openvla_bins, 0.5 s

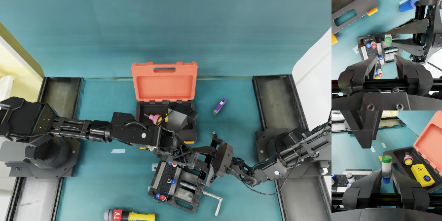R 81 146 706, -84 -24 49, 41 -87 28, 15. L 40 138 645, 32 36 88, 84 31 -43, 35. Camera 873, -2 -42 -91

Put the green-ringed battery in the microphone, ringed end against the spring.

128 128 128 128 128 128 0 125 132 126 131 130 129 127
